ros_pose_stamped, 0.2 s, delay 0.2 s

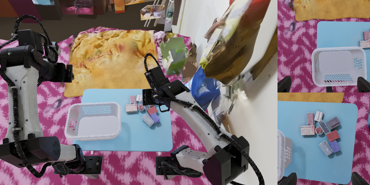R 255 -112 293, 46 10 -88, 9 -99 -7, 73. L 277 276 412, 46 0 -89, 1 -100 0, 94. Camera -150 -42 952, 55 0 -83, 1 -100 1
right_pose: {position: {x: 0.2552, y: -0.1117, z: 0.2925}, orientation: {x: -0.969, y: -0.036, z: -0.240, w: 0.045}}
right_gripper: {position: 0.0729}
left_pose: {position: {x: 0.2772, y: 0.2760, z: 0.4124}, orientation: {x: 0.972, y: 0.006, z: 0.236, w: 0.001}}
left_gripper: {position: 0.0940}

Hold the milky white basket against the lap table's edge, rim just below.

right_pose: {position: {x: 0.2605, y: -0.0528, z: 0.2555}, orientation: {x: -0.960, y: -0.006, z: -0.273, w: 0.060}}
right_gripper: {position: 0.0628}
